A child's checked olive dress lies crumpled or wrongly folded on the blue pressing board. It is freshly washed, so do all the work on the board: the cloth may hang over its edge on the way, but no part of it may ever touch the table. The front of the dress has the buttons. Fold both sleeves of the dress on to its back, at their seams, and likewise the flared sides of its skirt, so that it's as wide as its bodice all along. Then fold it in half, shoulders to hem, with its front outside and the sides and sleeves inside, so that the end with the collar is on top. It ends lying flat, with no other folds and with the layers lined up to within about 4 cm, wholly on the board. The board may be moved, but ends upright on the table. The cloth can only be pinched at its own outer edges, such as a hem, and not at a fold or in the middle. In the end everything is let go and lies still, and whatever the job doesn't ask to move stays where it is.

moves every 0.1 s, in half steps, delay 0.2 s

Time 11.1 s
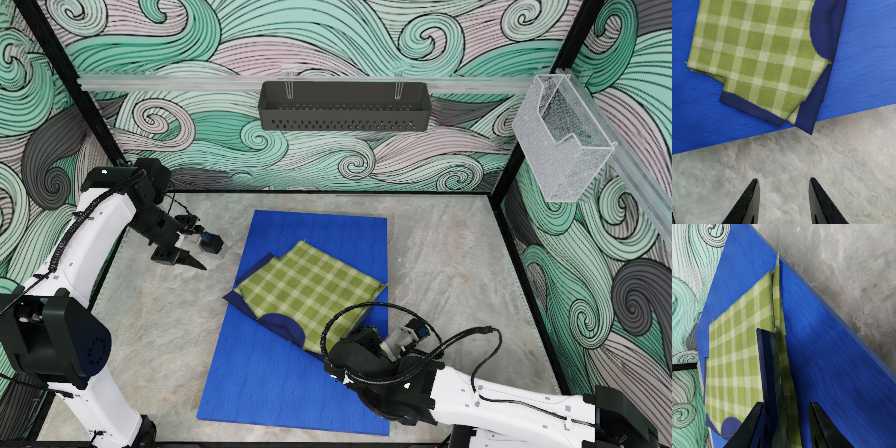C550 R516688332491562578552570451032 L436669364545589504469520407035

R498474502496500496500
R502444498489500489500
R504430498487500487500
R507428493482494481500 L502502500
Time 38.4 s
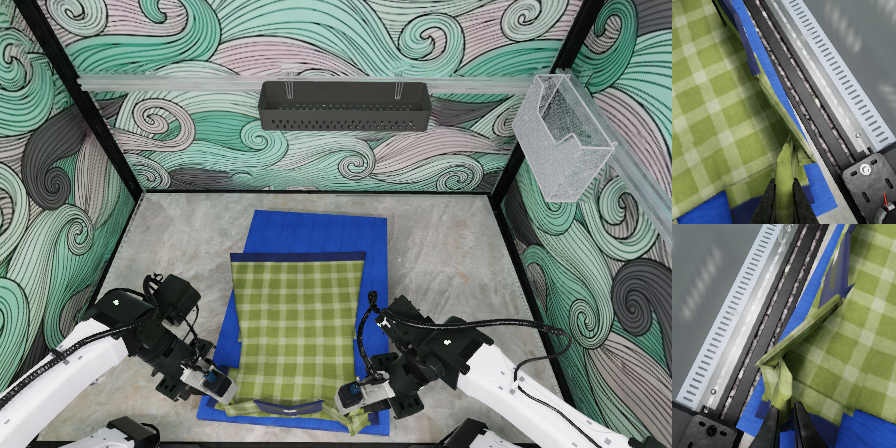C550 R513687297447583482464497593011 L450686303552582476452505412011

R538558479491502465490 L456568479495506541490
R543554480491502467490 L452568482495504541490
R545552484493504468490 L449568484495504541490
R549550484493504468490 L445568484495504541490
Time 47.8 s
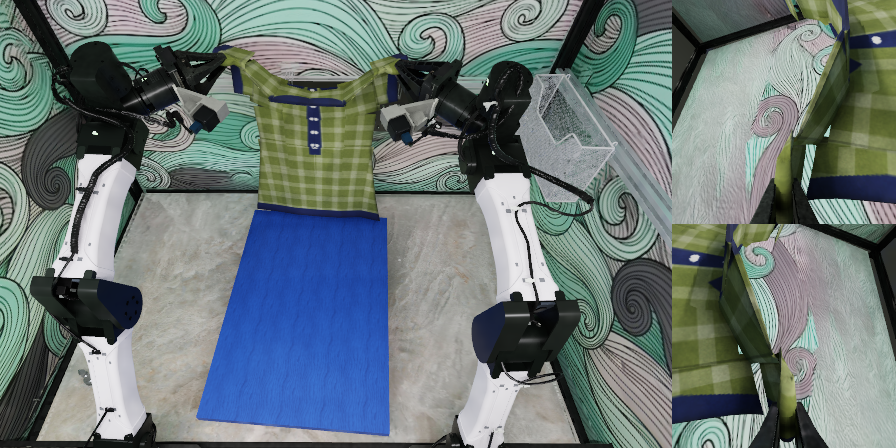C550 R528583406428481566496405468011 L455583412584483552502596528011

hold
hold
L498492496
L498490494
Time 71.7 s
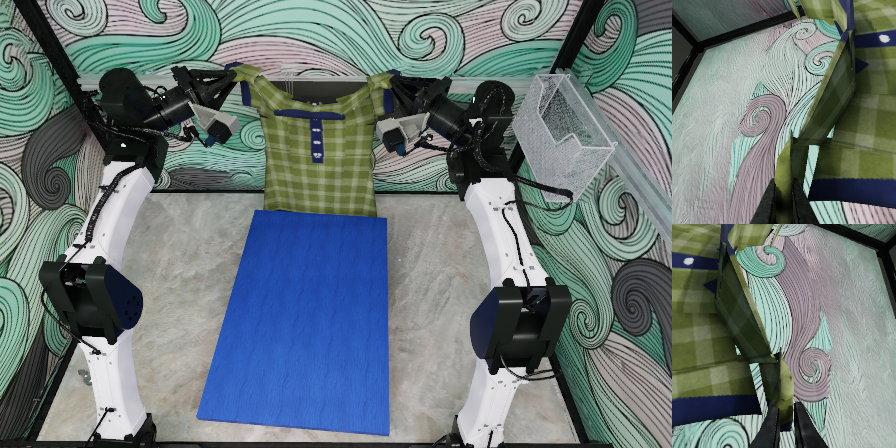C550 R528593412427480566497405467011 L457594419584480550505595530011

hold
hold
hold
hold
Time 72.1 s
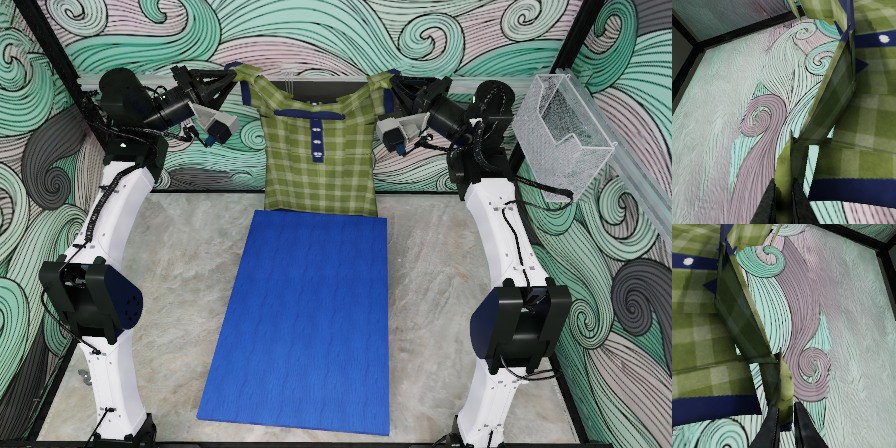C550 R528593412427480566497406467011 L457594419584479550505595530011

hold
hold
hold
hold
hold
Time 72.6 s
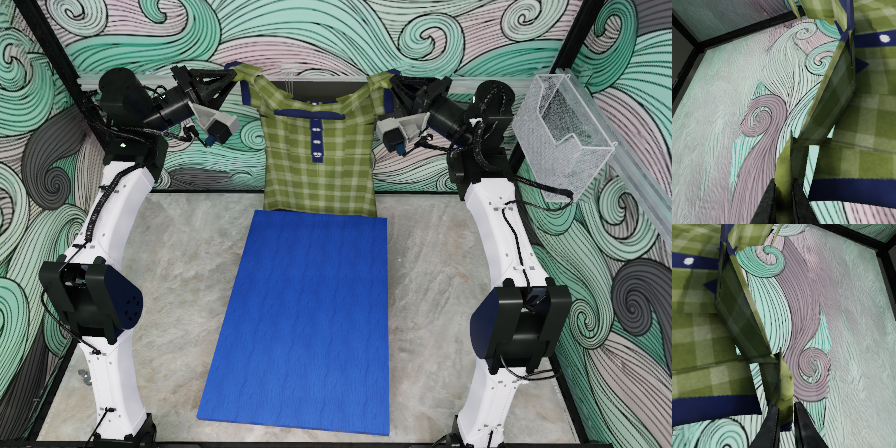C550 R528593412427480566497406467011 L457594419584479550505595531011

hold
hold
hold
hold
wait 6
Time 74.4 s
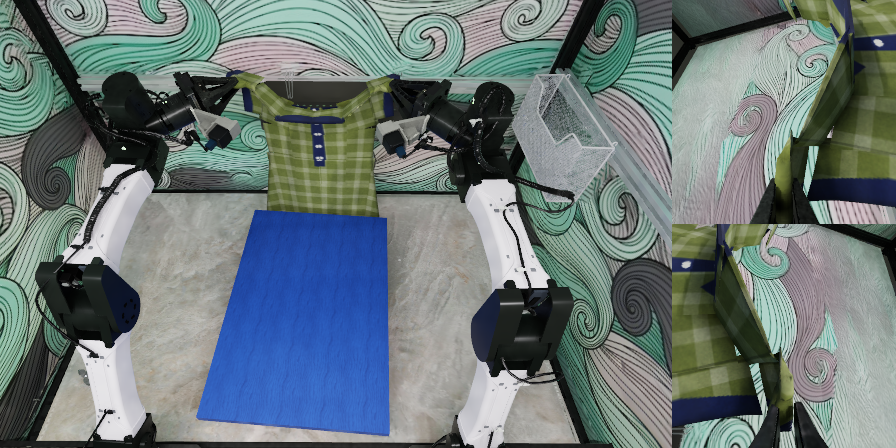C550 R528595410427484567496404473011 L457598418584484552505597522011

R489496389460500505490 L489482385466500505490
R488516423462500505490 L493504418470500504490
R490532431458502503490 L496524426464500505490
R490544431452502504490 L496538426458500505490
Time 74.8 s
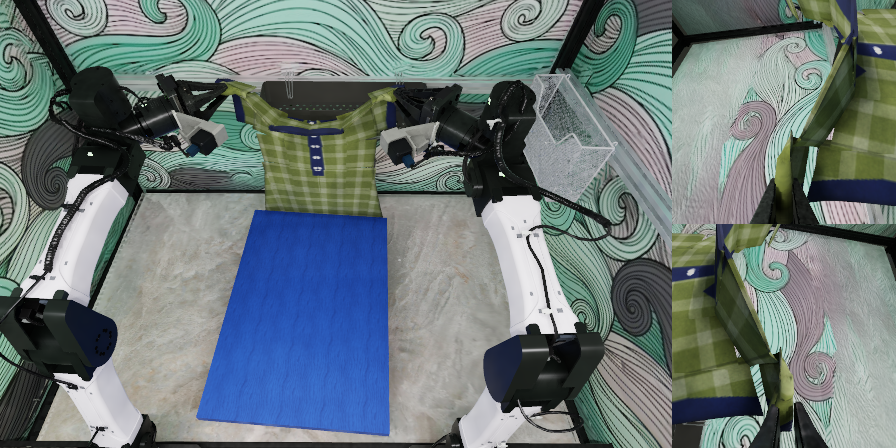C550 R527589394427491568498401484011 L455592402584491553504599511011

R491544435456502504490 L495538432460500505490
R490542421458502505490 L491534418462500505490
R491546412458502505490 L491536408462500505490
R492550420460500505490 L493542416464500503490
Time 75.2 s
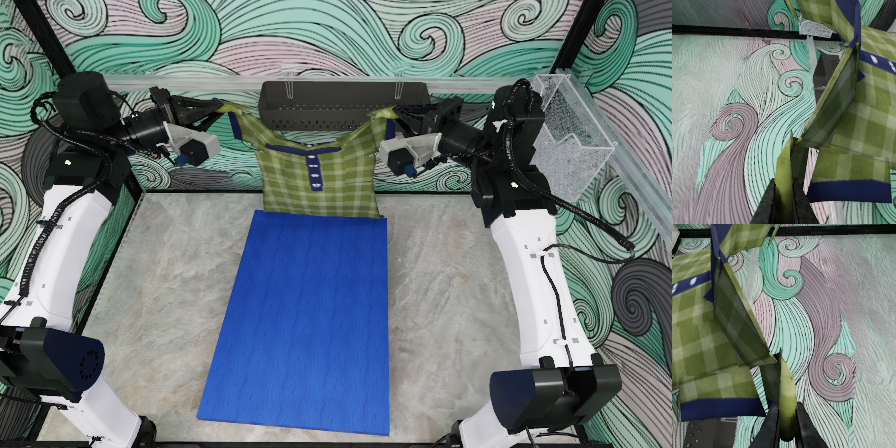C550 R526592385428502569499400501011 L455595393584502554502600494011

R491554418458500503490 L493548416464500503490
R491562418456500504490 L493556416462500505490
R490564425458500503490 L492556422464500505490
R490568421458500503490 L491558418464500505490
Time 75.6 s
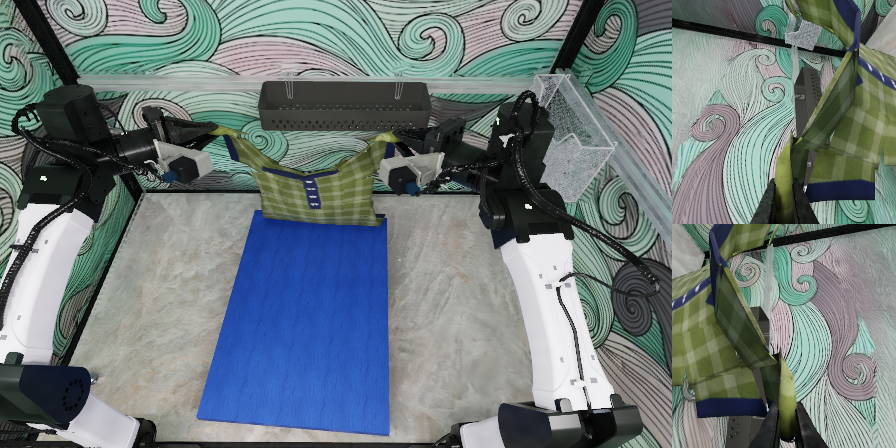C550 R525597374428511569500401516011 L454600381584511553501598478011

R491570418458500505490 L491564414464500503490
R492568424462500505490 L492562422466500503490
R492574426464500505490 L492566424468502503490
R490578429466500505490 L492572428470502502490
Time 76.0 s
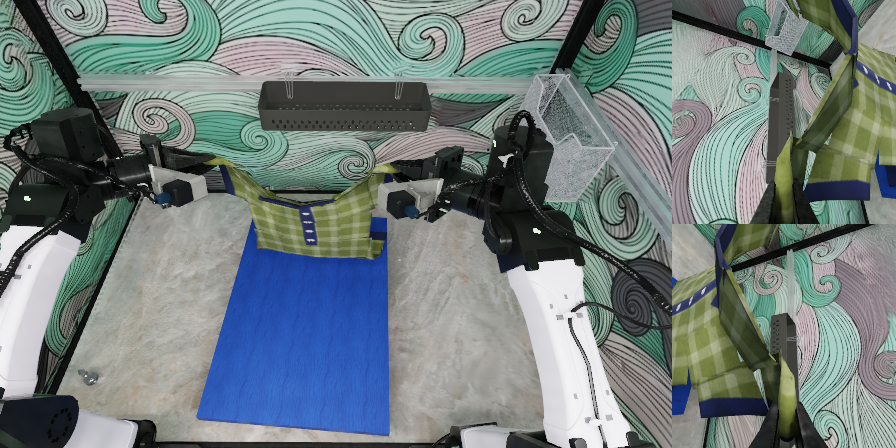C550 R524605364428522566502406533011 L453607371584521551499593463011

R491580435468500503490 L493574434472502502490
R493580436468500503490 L493576432474502502490
R495580436470500502490 L493574432476502502490
R495580438470500504490 L493572434476502502490
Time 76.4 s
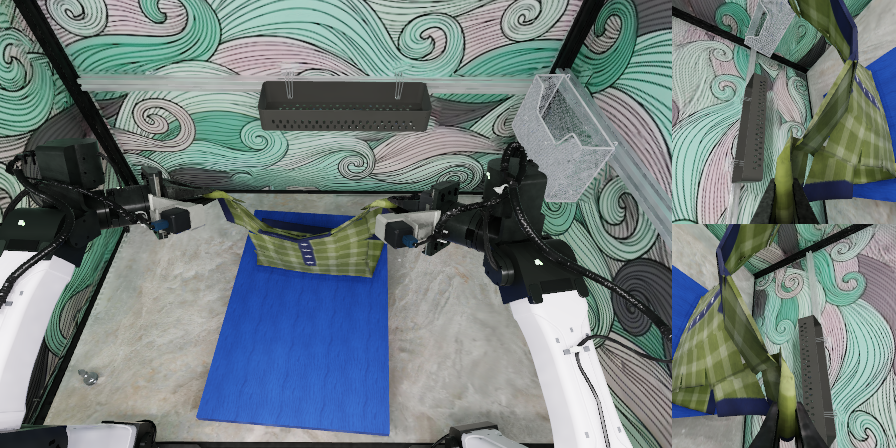C550 R523615355428530563503411546011 L452617362583529547498586450011

R493582436470498504490 L493570432476502502490
R493582434470498504490 L493574432476502502490
R491578439472498504490 L495574434476502502490
R493580436472500504490 L495576432476502502490
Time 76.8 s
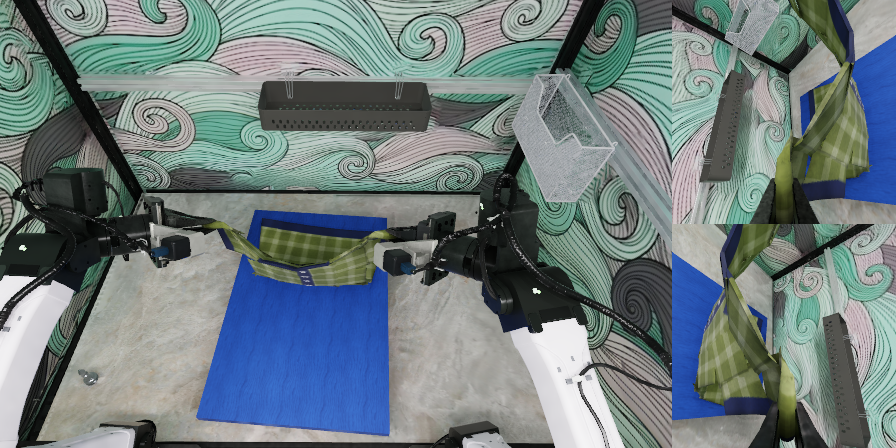C550 R523626347428536559504417556011 L451628354583535544497580440011

R493582434474500504490 L495576432478502502490
R493576440476500502490 L495570436480502502490
R493576440476500502490 L493570436482502501490
R495578440478500502490 L493574434482502501490
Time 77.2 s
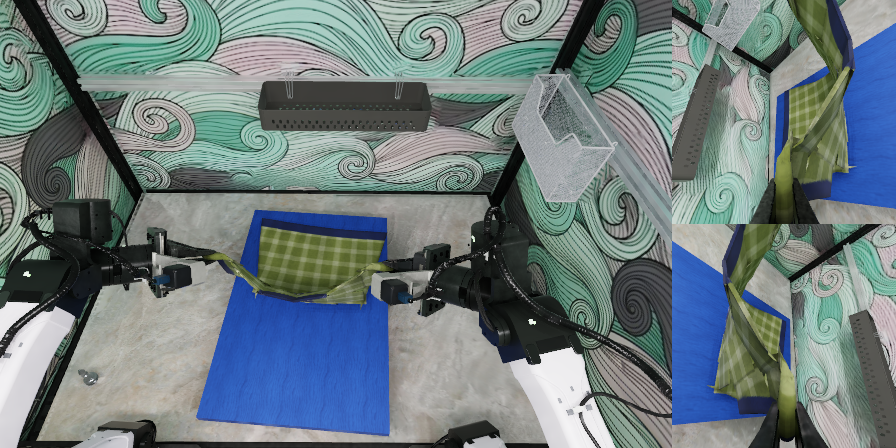C550 R522637338427541555505423564011 L450639345582541540496573432011

R496574446478500502490 L495568440484502501490
R497574444480500502490 L495568438484502501490
R496570446480502504490 L495564442484502499490
R496572448480502502490 L495566442484502499490
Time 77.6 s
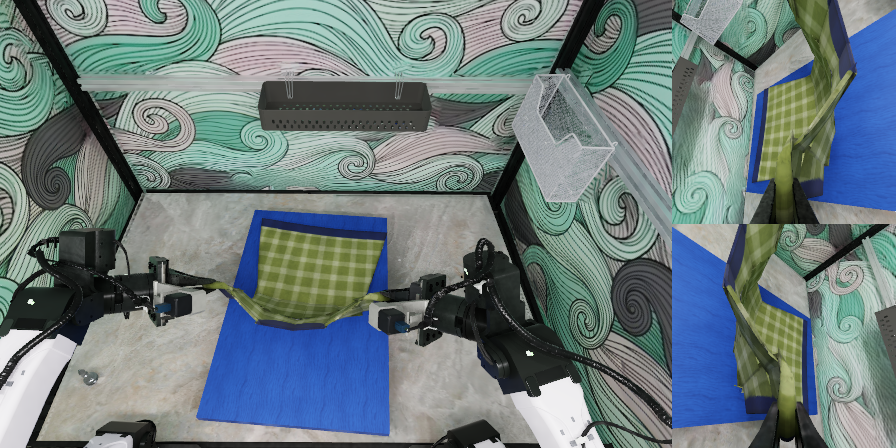C550 R521646330427545551505428570011 L449648337582544537496568427011

R497550462486502503490 L498548456488502499490
R500542472488502503490 L499540460490504499490
R500544474486502501490 L499538462490504499490
R498544472488500501490 L499540462488504499490
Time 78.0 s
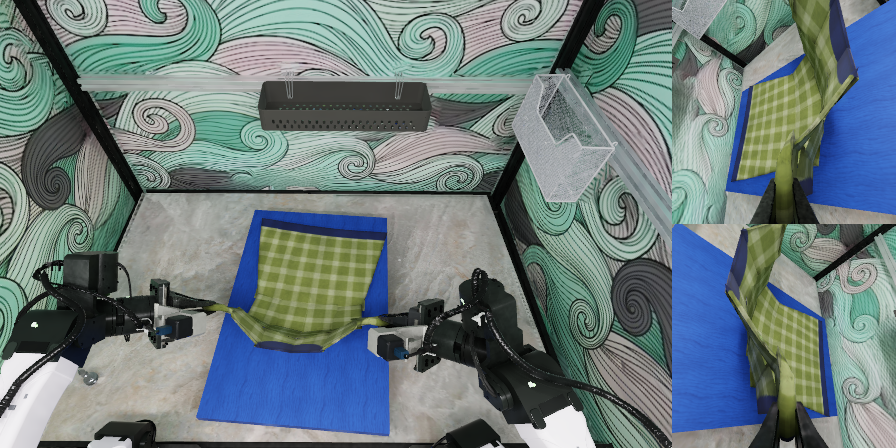C550 R520653323426546549506432573011 L449656331581547535496565424011

R496538472490500501490 L499538462488504499490
R498534476490500501490 L501530466490502499490
R498532480490500501490 L501530468492502499490
R501532482490500501490 L501528468492502499490
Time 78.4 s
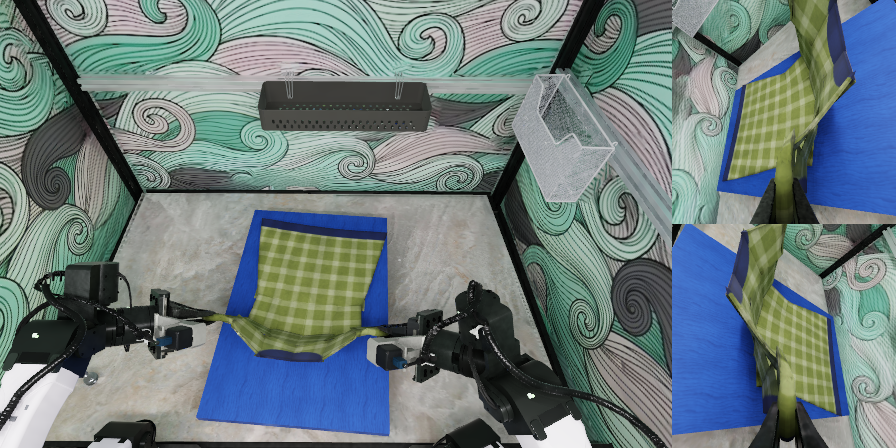C550 R520658320427548548506434575011 L448659328581548534495563423011

R498532480492500501490 L500528470490502497490
R498532478492500501490 L500528472490502497490
R499526482492500501490 L502524474490504497490
R501520488494500500490 L502520476492504497490
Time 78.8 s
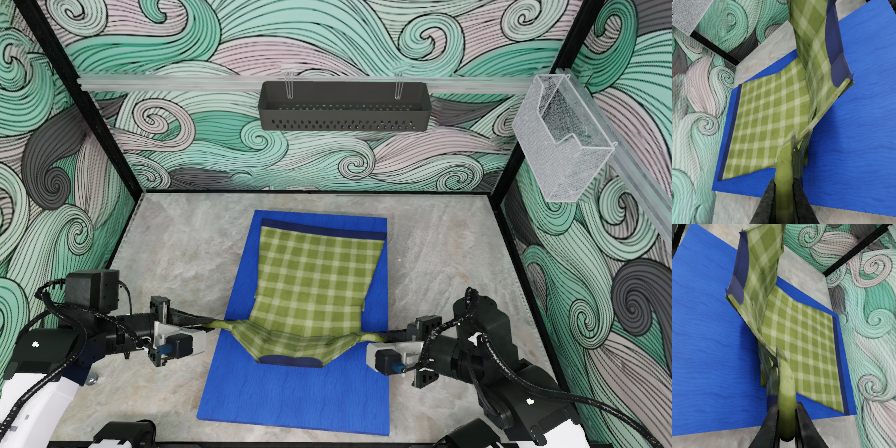C550 R520660319427549547506436576011 L448662326581548534495563422011

R501518492 L502514478494504496490
R499518490 L502514478494504496490
R499518490 L502512478494504496490
R499518490 L502512480494504496490
R499514492 L505510482494504496490
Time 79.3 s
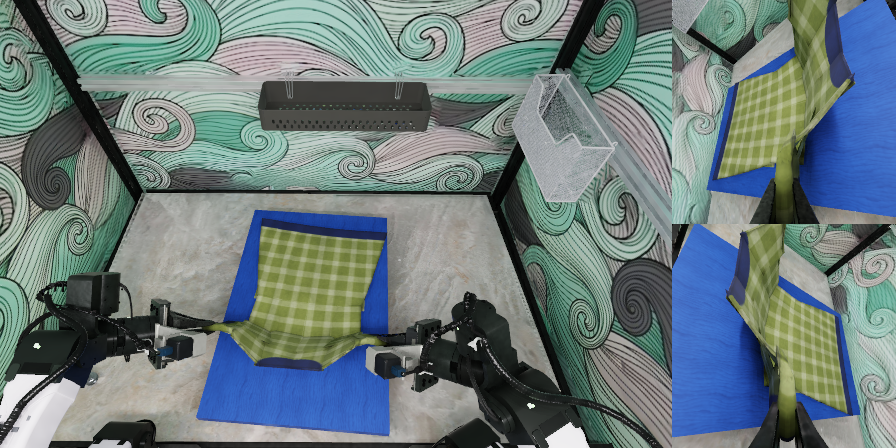C550 R520661318427549547507436577011 L448663325581549533495562421011

R500508494 L505504488496504496490
R500504496 L505500492
R500502496 L504496496
L502498498
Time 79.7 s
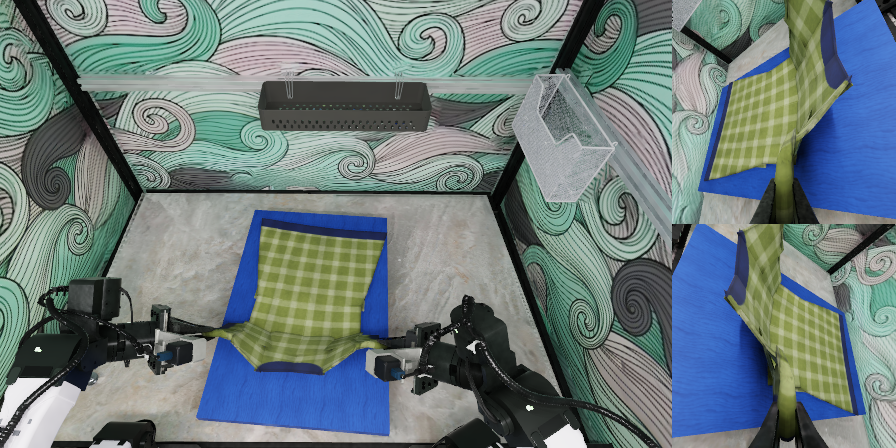C550 R520663317427550547507438578011 L448665323581549531495560420011

hold
hold
hold
hold
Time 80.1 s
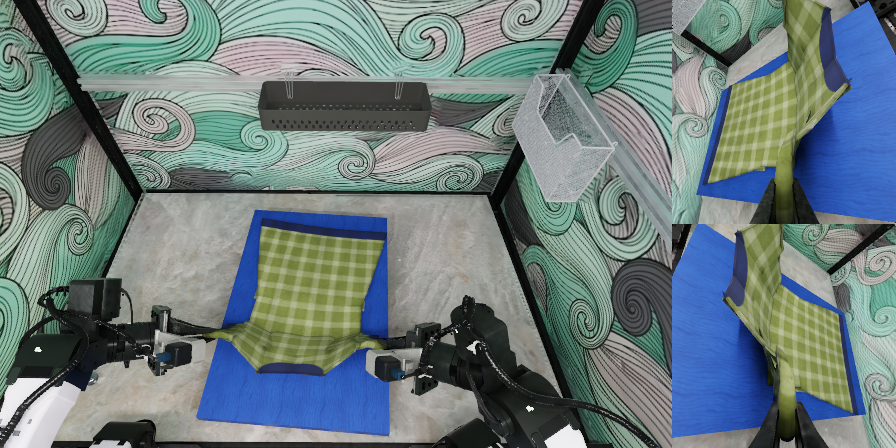C550 R520663317427550547507437578011 L448665323582549530495559420011

hold
hold
hold
hold
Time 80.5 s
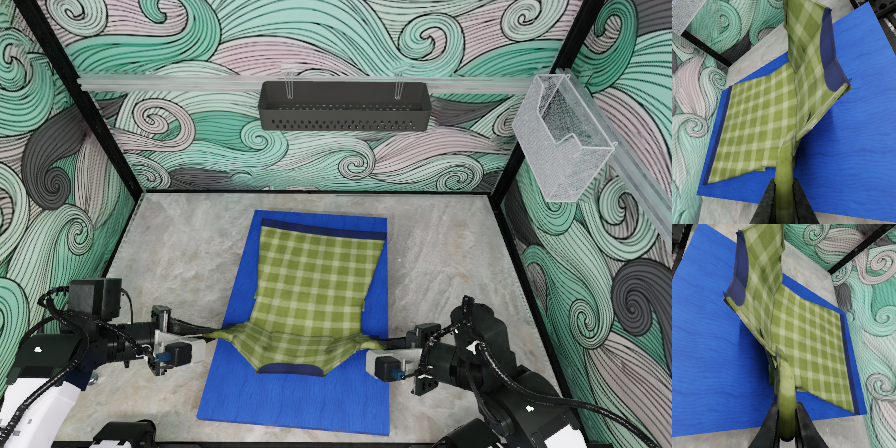C550 R520663317427550546507438578011 L448665323582549530494559420011

hold
R499524484496494496490 L499524484496504506490
R497550466491490491490 L497548466493510511490
R496570452487486487490 L496570450487514517490
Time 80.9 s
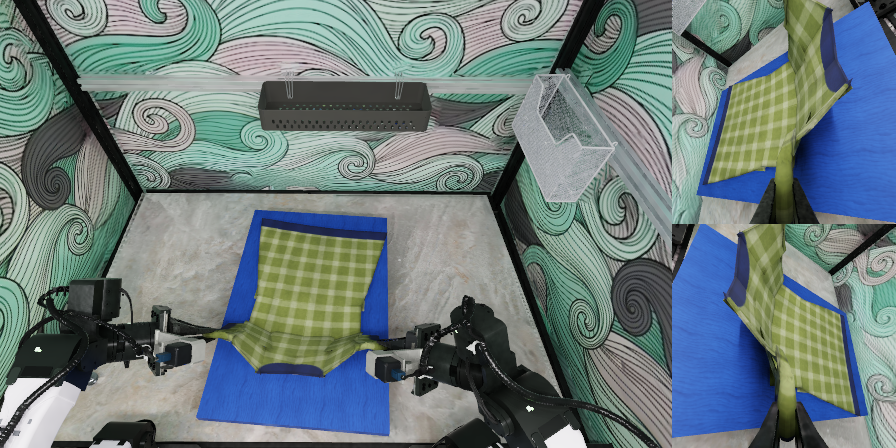C550 R520663317427550546506438578011 L448665323582549530494559420011

R498574448485484483490 L493578444486516521490
R503574460482488477490 L492580446486518527490
R505574465480488474490 L490582449485520533490
R506552479484494479490 L491560465488514527490
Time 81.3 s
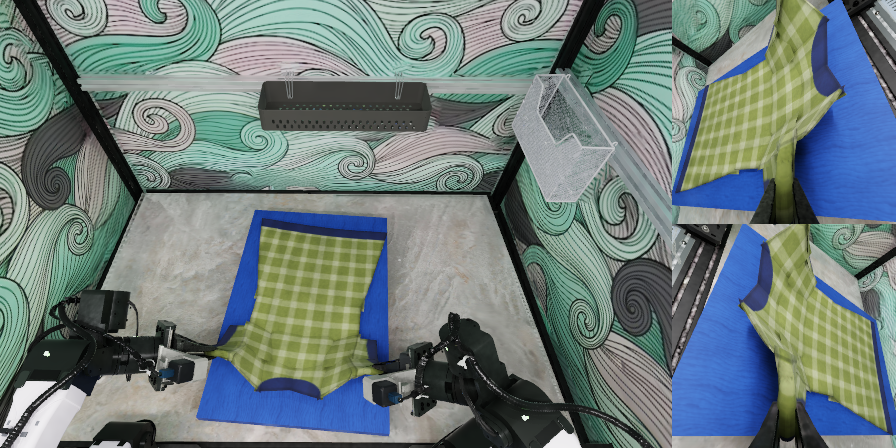C550 R518673308425557534495444583011 L448674317581554522486554417011

R507552483482494475490 L490558473486514531490
R507550485482492473490 L488556477483512534490
R505544488484492475490 L488550479484510531490
R507540491482492473490 L486548481481508536490
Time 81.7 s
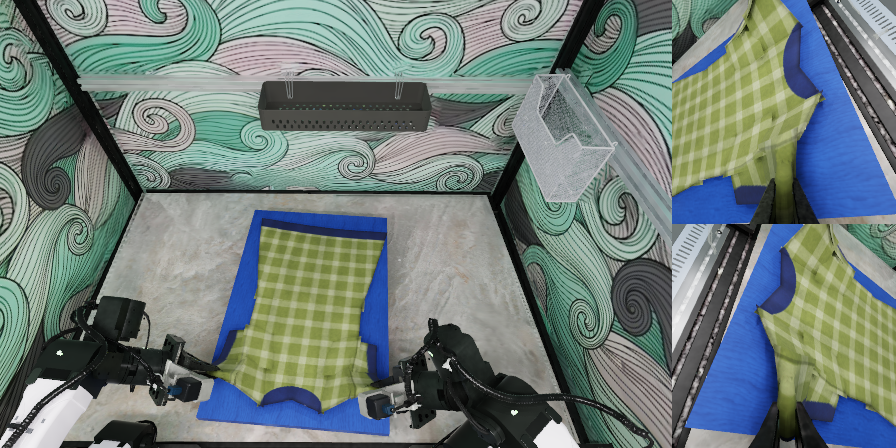C550 R518682303429567522484454587011 L448682311576564511473547416011

R507534491484492471490 L485546483481508538490
R507524493486492475490 L487538487481506534490
R506514496488492477490 L485530493483502534490
R506508500488494479490 L486520497486500531490
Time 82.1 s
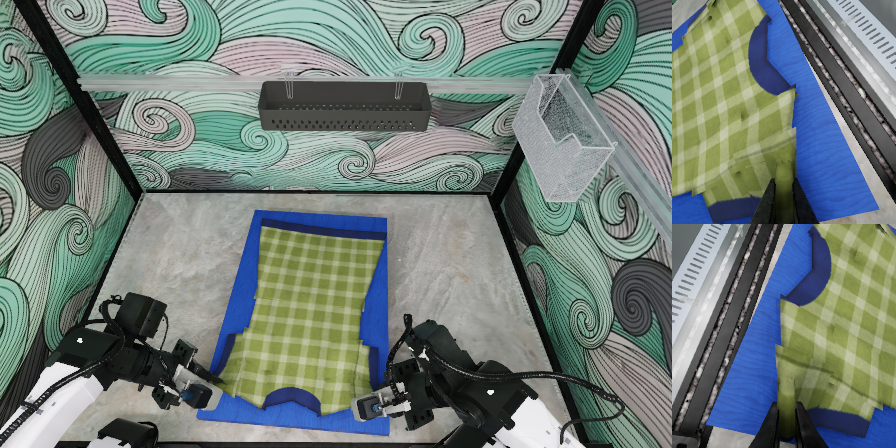C550 R518689301438578510475469592011 L448688308567574499460535415011

R504510498486492479490 L488518497486500531490
R506508498491494483490 L488514499488498527490
R506506498488494481490 L488514497486498529490
R506506496486492479490 L488514497484498531490
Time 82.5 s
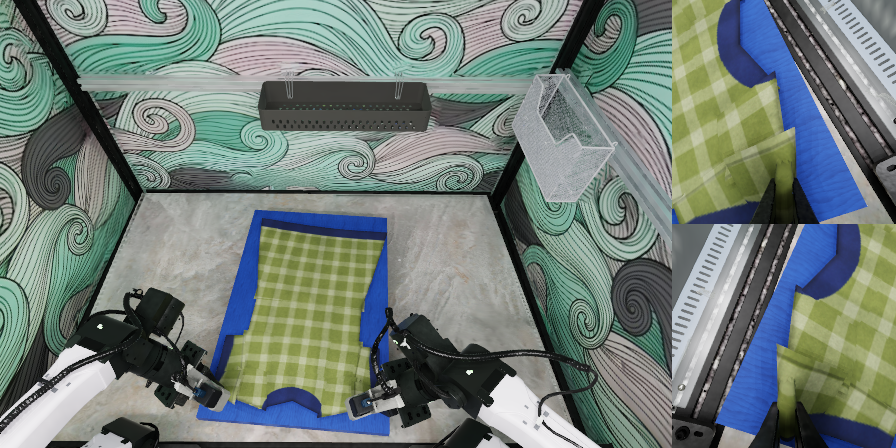C550 R518692300446584500470481593011 L447692307557582491453523415011

R504506498484492477490 L488514497485500533490
R506506498491494483490 L488510499488498527490
R508502497495496488490 L486504499495496518490
R512498497502496494490 L484502497499496514490
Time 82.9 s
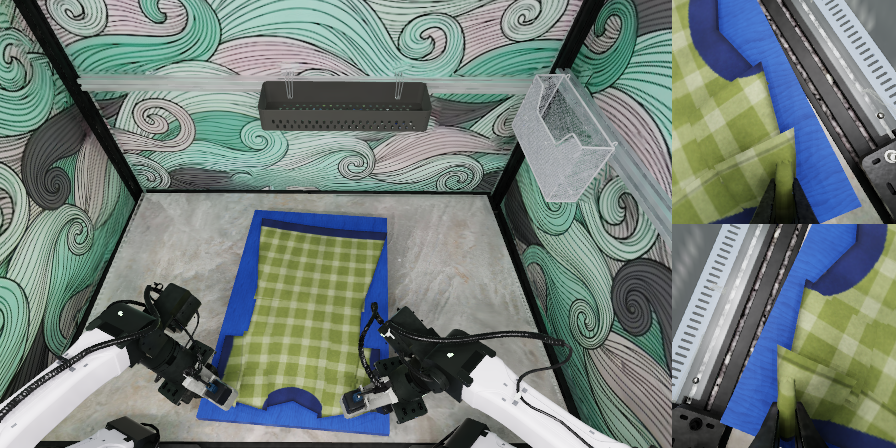C550 R517694300453588491467492594011 L447694306547586482450510414011

R512498497502498494490 L486502495499496512490
R510498497502498494490 L488502497499498510490
R510498499502498494490 L488502497499498510490
R508498499502498494490 L490502497499498508490
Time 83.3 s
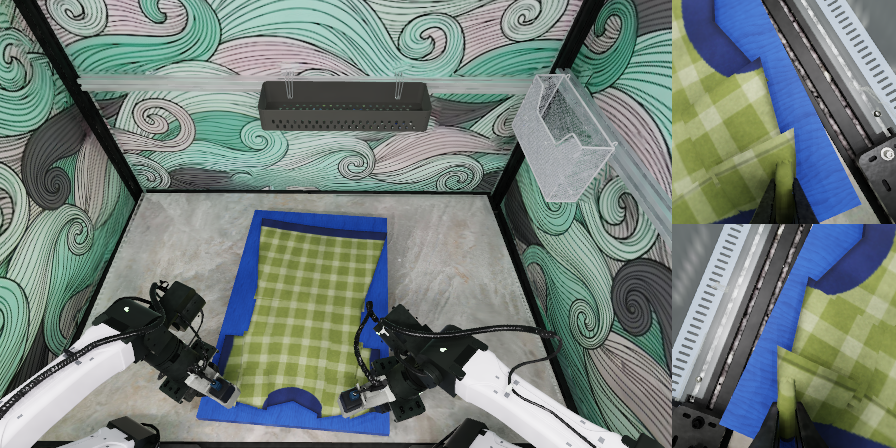C550 R518695299455588489466494594011 L447695306545587482450507413011

R506498502 L492500497498500506490
L496500498
hold
hold
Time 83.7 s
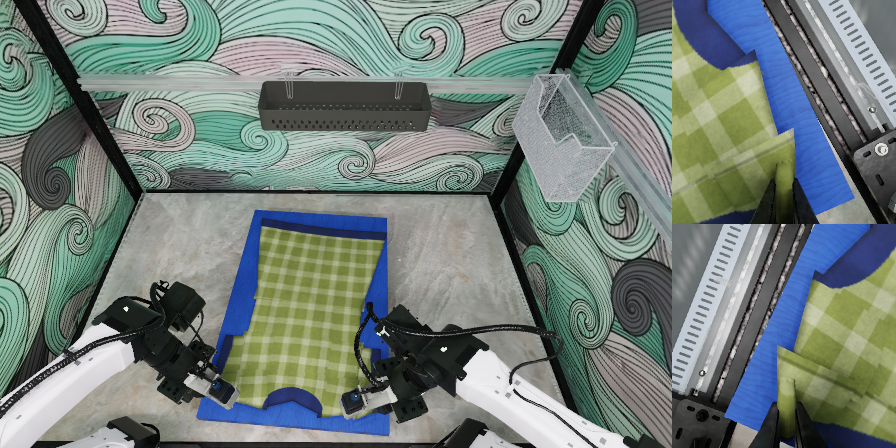C550 R519695299457590489465494594011 L445695306542589482451505413011

hold
hold
hold
hold
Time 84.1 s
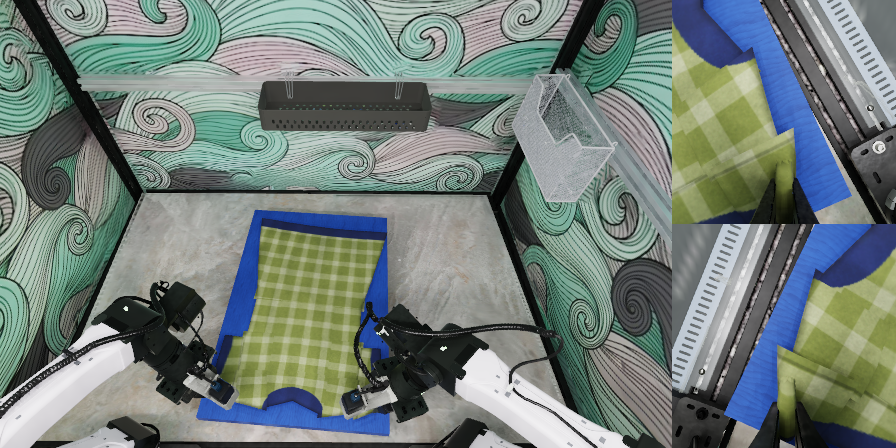C550 R519694299458590489465494594011 L445695306541589481451504413011

hold
hold
R498500500500500500523 L502500500500500500524
R498500500500500500523 L502500500500500500524
R500500500500500500518 L502500500500500500518
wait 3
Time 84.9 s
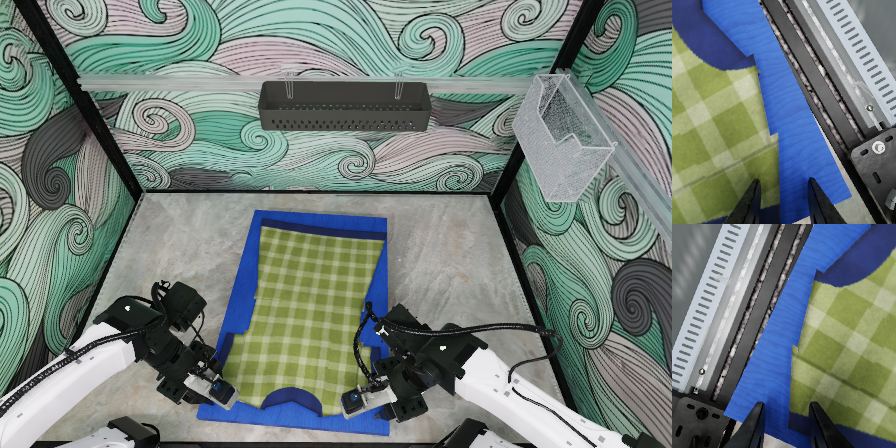C550 R519695299458590489465495594032 L445695306541589481450504413033

R500460498 L500464502504500496500
R500422498 L502426502507500491500
R500398504500504500500 L500404502507496491500
R506404504496506496500 L498402494505496492500
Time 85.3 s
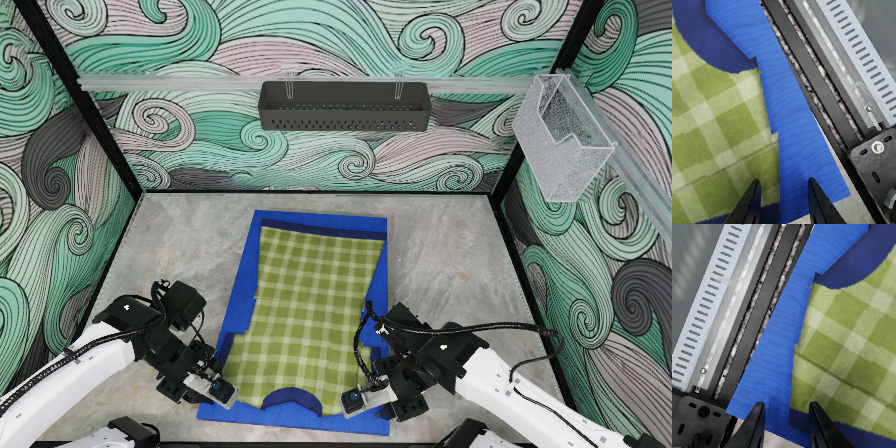C550 R519691300457590490465494593032 L446693306541589482451505413033

R517438509489518489500 L493430489498488498500
R522458520487526487500 L493452491494482502500
R525482538489540485500 L494476495493472507500
R524494552489548485500 L494490502495464510500
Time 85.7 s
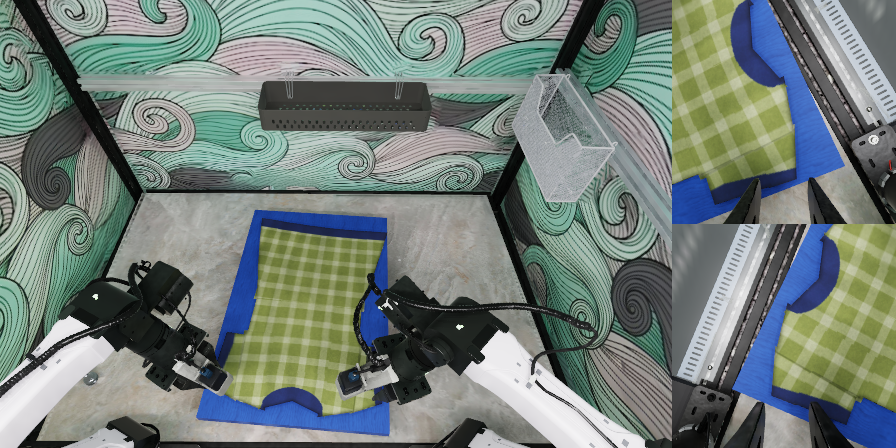C550 R517675303455589493467491594032 L446678308545589489453513413033

R521502561491554485500 L493498509497460514500
R518504569493556487500 L491500517499456516500
R516502571495558486500 L492500525501454516500
R516500577497558488500 L492500529503454516500
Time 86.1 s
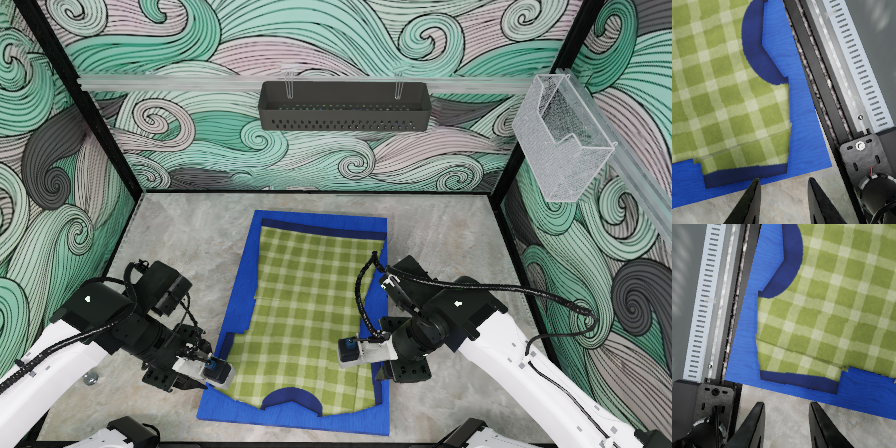C550 R519672310460592498487497599032 L446676307542591492466507406033

R515498581499560490500 L494500531505454516500
R515498583499560490500 L497500532507452513500
R513500581501560492500 L497498532509452509500
R513500583502562494500 L497498534511450507500
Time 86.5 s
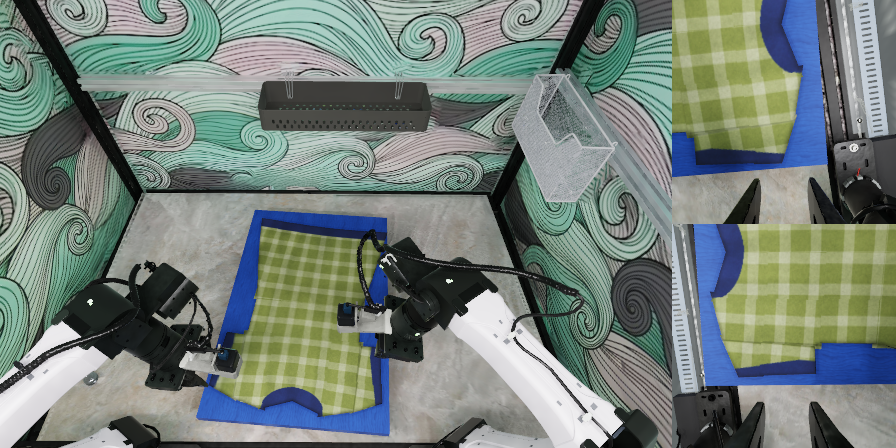C550 R521672320467594505513500599032 L445677309534594497485503401033

R515502583504562496500 L497496536512450503500
R515500585506562498500 L497496536514448499500
R515500585508562497500 L497496534514448497500
R515500587508564499500 L497498532514448497500
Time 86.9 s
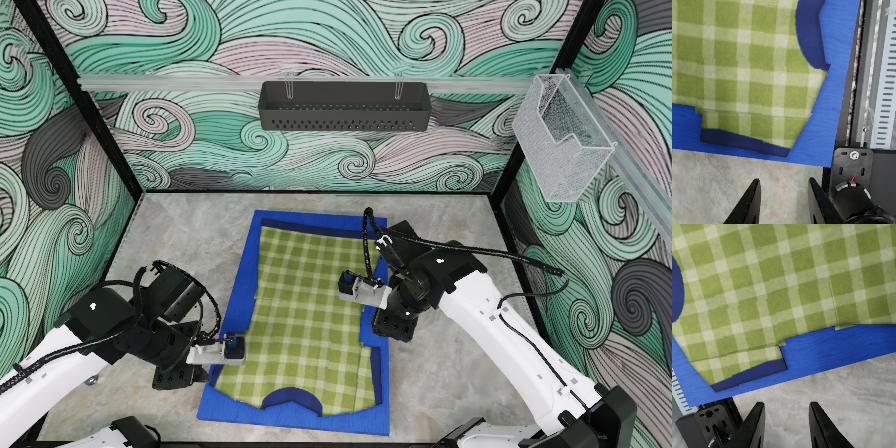C550 R523673331473596512539499592032 L444677311529596506506504400033

R515500587508564499500 L497504532514450499500
R515500589508564499500 L497506532514448499500
R515500589508564499500 L497504534514448497500
R515500589510564499500 L497502536516448497500
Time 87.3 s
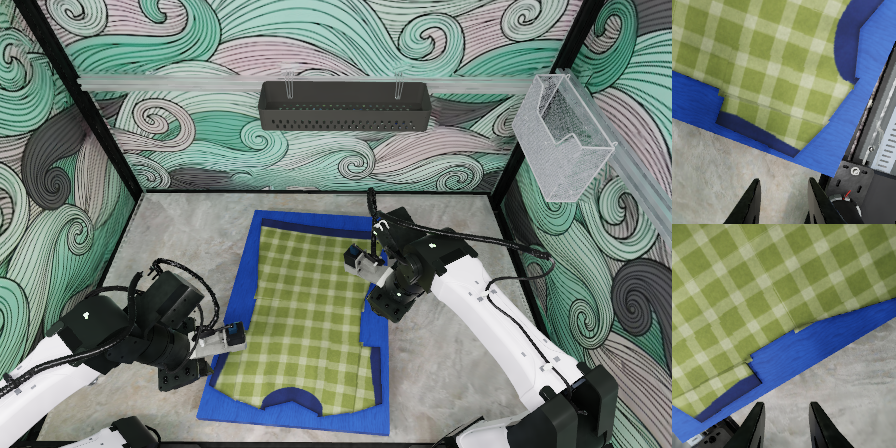C550 R524673342479596520563497578032 L444676313527595516528509404033

R517500589510564499500 L497500536516448497500
R519500589510564499500 L497502536516448497500
R519502589512564501500 L495502537517446493500
R521506589512564501500 L493506537517446491500
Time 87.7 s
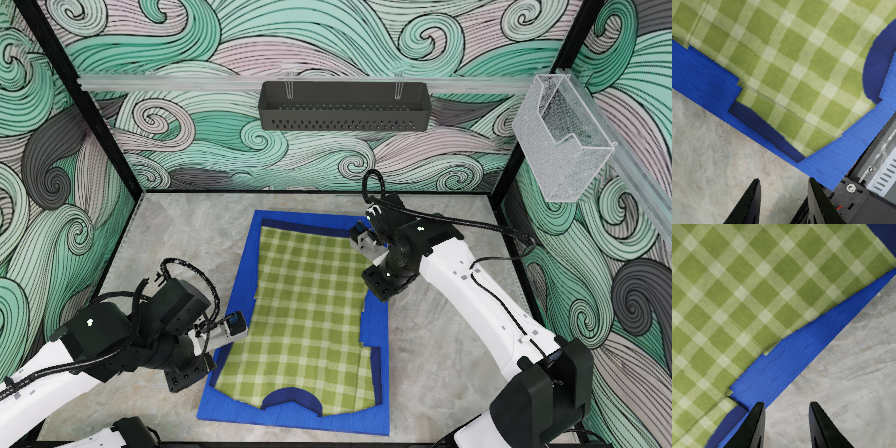C550 R525673353487596526581496558032 L444677315522594525548512413033

R521512587514564503500 L495508537519446484500
R521514589516564503500 L497506538520448480500
R523516588518564503500 L499506538522448478500
R523516590520564504500 L499504540522450476500
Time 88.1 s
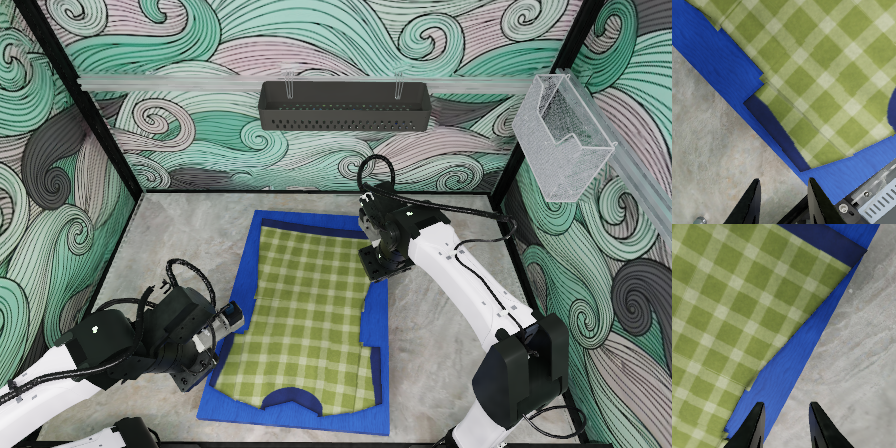C550 R526675363495595531594494534032 L444678317518592533567513427033

R524516592522564504500 L501506540522450476500
R524516594522564504500 L499504540524450474500
R523512590522562504500 L501504540524452476500
R523510580520556504500 L501500538522456478500
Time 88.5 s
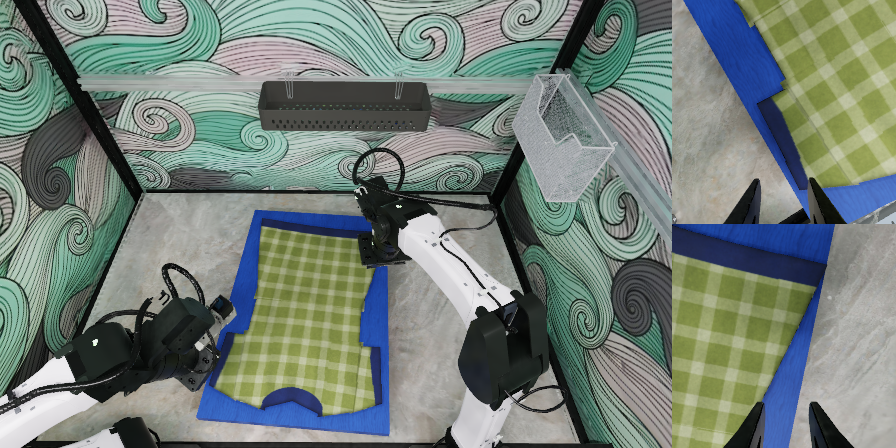C550 R528679373503593536600494507032 L443681320518589543583510444033

R524508568518550503500 L501496536520460480500
R522504550516536501500 L501494532519470484500
R522504544514532501500 L498496528517474489500
R523504540514528499500 L498496526515478491500
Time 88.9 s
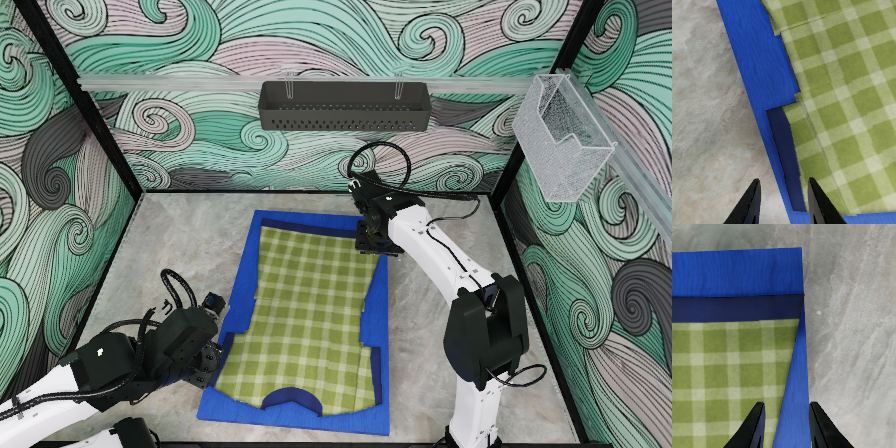C550 R528681383509591540599497484032 L444683322517585550592505460033

R521504542512528499500 L498496524515480491500
R521508542512526499500 L496496524515480491500
R521508540510526499500 L496498522515482493500
R521508536510524497500 L498496522515482493500
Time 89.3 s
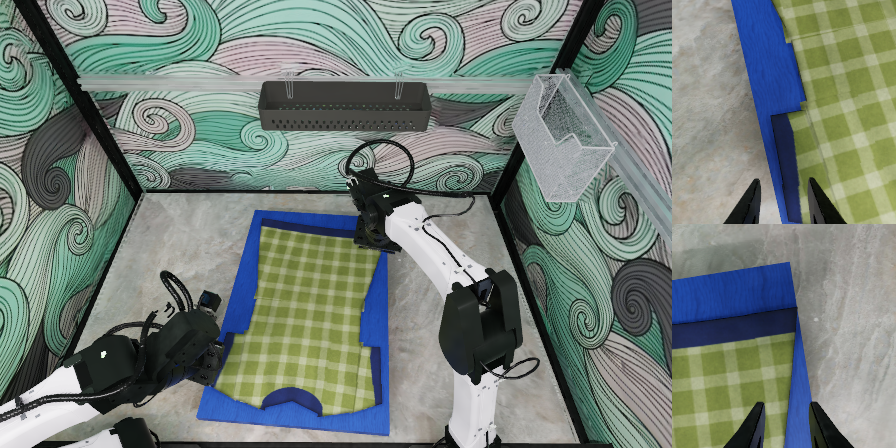C550 R529682386512590541597498475032 L444683323516583554595502469033

R521506536510524497500 L498496522513482493500
R520504528508520497500 L498496522514486495500
R522504522508516497500 L496496520512488497500
R521504516506512496500 L495496518512492497500
